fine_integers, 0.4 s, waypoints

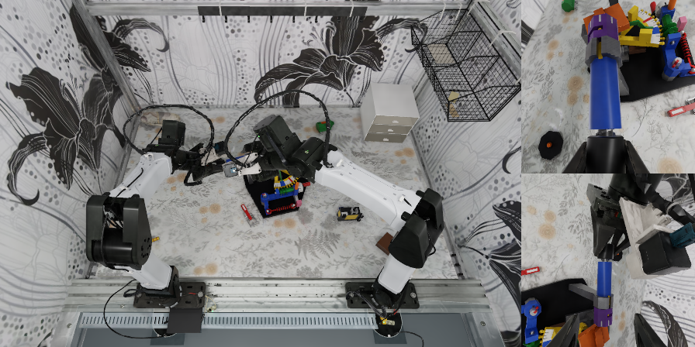R 311 80 250, 42 58 -70, 75 22 63, 50. L 362 176 149, 32 -64 -69, -95 -23 -22, 27. Camera -125 39 903, 52 1 -86, 0 -100 -1
31094,8007,25018,15161,24134,11961,4955,36212,17607,14918,20016,-17242,10350,2738

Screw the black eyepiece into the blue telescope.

31098,8001,25034,15157,24122,11981,5046,36639,17159,15039,19366,-20306,15208,0
